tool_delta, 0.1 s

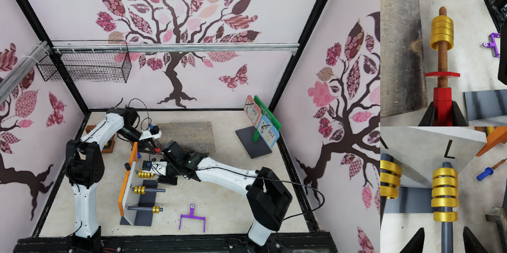R -127 753 369, -64 75 18, 4 -20 98, 50. L -164 756 491, 70 68 -21, -10 -20 -97, 20. Camera 889, 0 77 64, 100 0 0

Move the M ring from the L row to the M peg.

R507502505498500501499 L500500500500500500480
